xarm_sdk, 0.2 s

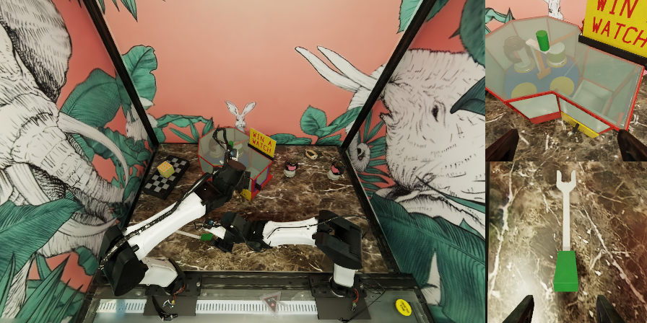R 157 165 70, 18 72 -67, 97 -25 -1, 57. L 345 90 256, 84 -13 -53, -16 -99 0, 91. Camera -122 58 874, 65 0 -76, 1 -100 1
right.set_servo_cartesian([157.4, 164.9, 69.9, -179.1, -48.2, 74.9])
right.set_gripper_position(521)
left.set_servo_cartesian([344.9, 89.9, 256.0, -179.6, -58.1, -9.4])
left.set_gripper_position(841)

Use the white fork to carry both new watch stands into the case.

right.set_servo_cartesian([163.5, 185.0, 53.2, -179.6, -48.8, 75.8])
right.set_gripper_position(515)
left.set_servo_cartesian([344.8, 89.8, 256.1, -179.7, -58.1, -9.4])
left.set_gripper_position(846)
